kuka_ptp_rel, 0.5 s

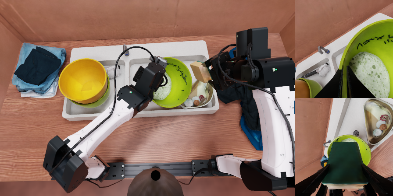R joints 5 82 103 -78 -18 68, 312 -177 352, 49 35 -80, -70 -40 -59, 55. L joints -41 88 70 -20 -27 7, 383 18 261, 83 -11 -54, -37 -85 -39, 5. Camera 3 19 887, 38 2 -93, -3 -100 -4

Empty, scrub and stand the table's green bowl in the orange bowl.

R: PTP_REL {A1 14.17, A2 4.06, A3 3.55, A4 -0.57, A5 3.10, A6 14.46}
R: GRIP(14.2)
L: PTP_REL {A1 4.77, A2 -3.89, A3 -2.28, A4 -7.81, A5 3.72, A6 -11.55}
L: GRIP(0.0)
